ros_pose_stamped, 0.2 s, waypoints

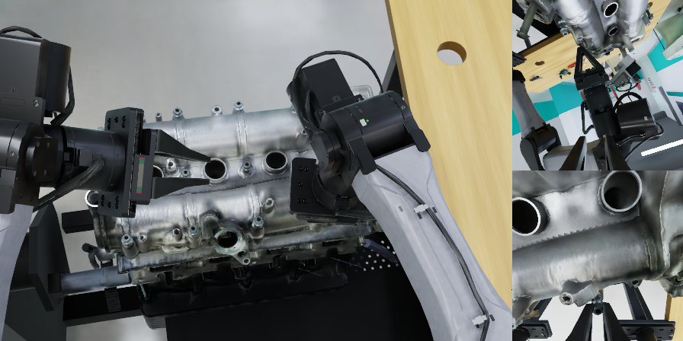R 318 -98 215, 10 4 -99, -7 -100 -5, 12. L 299 51 371, 15 -85 -51, 91 -8 40, 19. Camera 0 2 987, 44 -2 -90, -1 -100 1
right_pose: {position: {x: 0.3178, y: -0.0978, z: 0.2147}, orientation: {x: -0.998, y: 0.036, z: -0.049, w: 0.023}}
right_gripper: {position: 0.0117}
left_pose: {position: {x: 0.2990, y: 0.0515, z: 0.3709}, orientation: {x: 0.702, y: 0.513, z: -0.218, w: 0.444}}
left_gripper: {position: 0.0194}

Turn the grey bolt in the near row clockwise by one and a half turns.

right_pose: {position: {x: 0.3178, y: -0.0979, z: 0.2127}, orientation: {x: -0.949, y: 0.311, z: -0.039, w: 0.040}}
right_gripper: {position: 0.0072}
left_pose: {position: {x: 0.2988, y: 0.0515, z: 0.3711}, orientation: {x: 0.702, y: 0.512, z: -0.218, w: 0.445}}
left_gripper: {position: 0.0203}
